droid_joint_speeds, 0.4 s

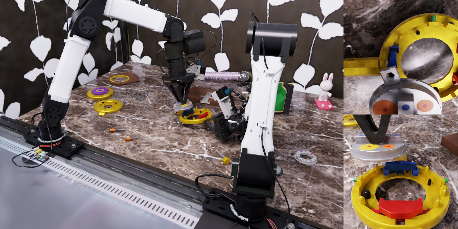R joints 15 113 24 60 -52 -24, 299 -89 37, 32 90 -29, 94 -34 0, 35. L joints -38 117 97 -63 9 -18, 309 22 84, -3 -19 -98, -35 -92 19, 13. Camera -500 -400 527, 76 44 -48, 49 -87 -1

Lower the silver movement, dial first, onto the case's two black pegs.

[0.00, 0.00, 0.00, 0.00, 0.00, 0.00, 0.79, -0.04, 0.14, 0.14, 0.03, 0.01, -0.04, 1.00]
